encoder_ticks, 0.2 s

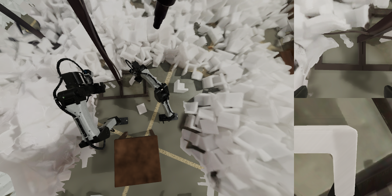R joints 33 136 122 -68 -3 -21, 412 17 72, 9 13 -99, 81 -59 -1, 16. L joints 14 77 98 -84 6 10, 275 308 316, 46 -1 -89, 3 -100 2, 94. Camera 65 -6 894, 17 -5 -98, -8 -100 4
2419,3594,3432,1279,2008,1813,16,2204,2927,3164,1093,2122,2166,94

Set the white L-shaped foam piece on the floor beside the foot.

2418,3594,3455,1257,2008,1812,7,2204,2927,3164,1093,2122,2166,94
